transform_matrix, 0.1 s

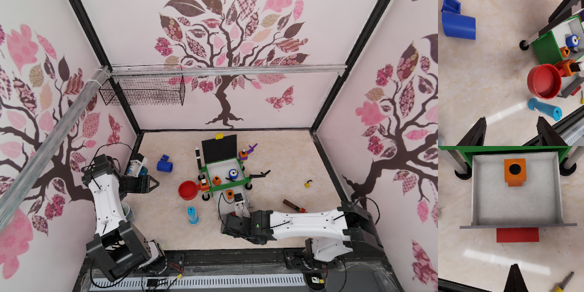R 130 -25 101, 49 13 -86, 23 -97 -2, 0. L 252 335 205, 40 -46 -79, -24 -89 40, 54. Camera -125 60 888, 64 -1 -77, -3 -100 -1
right matrix: 0.840 0.231 0.491 0.130 0.190 -0.973 0.133 -0.025 0.508 -0.018 -0.861 0.101; gripper: 0.000
left matrix: 0.885 -0.239 0.400 0.252 -0.029 -0.885 -0.464 0.335 0.466 0.399 -0.790 0.205; gripper: 0.054

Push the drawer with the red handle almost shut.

right matrix: 0.844 0.231 0.484 0.131 0.204 -0.973 0.109 -0.030 0.496 0.007 -0.868 0.090
left matrix: 0.885 -0.241 0.400 0.252 -0.031 -0.885 -0.464 0.335 0.465 0.398 -0.791 0.205
